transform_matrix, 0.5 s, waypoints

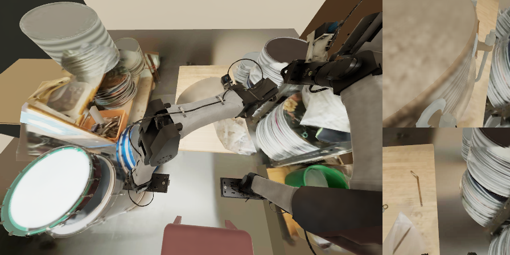R 390 -324 321, 82 1 -57, -1 -100 -2, 30. L 374 -148 185, 77 5 -63, 34 -88 34, 7. Camera 8 -5 600, 45 6 -89, 6 -100 -3
right matrix: 0.569 -0.007 0.822 0.390 -0.023 -1.000 0.007 -0.324 0.822 -0.023 -0.569 0.321; gripper: 0.030
left matrix: 0.535 0.339 0.774 0.374 0.480 -0.876 0.052 -0.148 0.696 0.343 -0.631 0.185; gripper: 0.007

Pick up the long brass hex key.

right matrix: 0.514 0.001 0.858 0.374 -0.009 -1.000 0.007 -0.323 0.858 -0.011 -0.514 0.351
left matrix: 0.319 0.362 0.876 0.368 0.110 -0.932 0.345 -0.163 0.941 -0.014 -0.337 0.067; gripper: 0.000
